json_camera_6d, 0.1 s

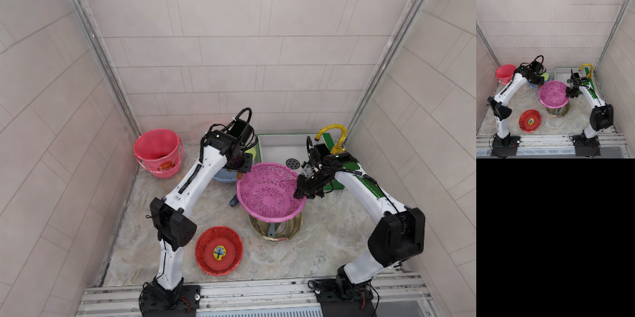R 230 146 840, -42 56 72, -90 -34 -26, 12. L 16 36 818, 24 32 92, -95 -10 28, 25. Camera 909, 1 -65 -76
{"right": {"position": [0.230, 0.146, 0.840], "rotation": [-0.102, 0.754, -0.650, -0.903, -0.343, -0.257], "gripper": 0.012}, "left": {"position": [0.016, 0.036, 0.818], "rotation": [-0.183, 0.943, -0.278, -0.954, -0.102, 0.281], "gripper": 0.025}}

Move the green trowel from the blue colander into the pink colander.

{"right": {"position": [0.230, 0.145, 0.840], "rotation": [-0.102, 0.753, -0.650, -0.903, -0.344, -0.257], "gripper": 0.000}, "left": {"position": [0.066, 0.082, 0.796], "rotation": [-0.436, 0.880, -0.187, -0.843, -0.327, 0.428], "gripper": 0.000}}
